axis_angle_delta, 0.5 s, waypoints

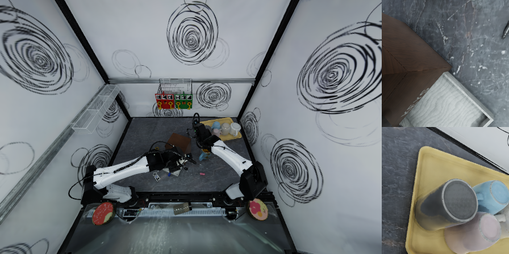R 384 -154 230, 81 -8 -58, 23 -87 44, 26. L 179 11 188, 37 -32 -87, -91 -30 -28, 25. Camera -121 -57 892, 64 -1 -77, -1 -100 1

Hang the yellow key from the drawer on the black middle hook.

right position: 6.0 5.1 5.9; rotation: -0.16 -0.96 0.24 16.6; gripper: 1.5
left position: -2.4 -2.5 -6.4; rotation: 0.64 0.77 -0.02 13.9; gripper: 1.4
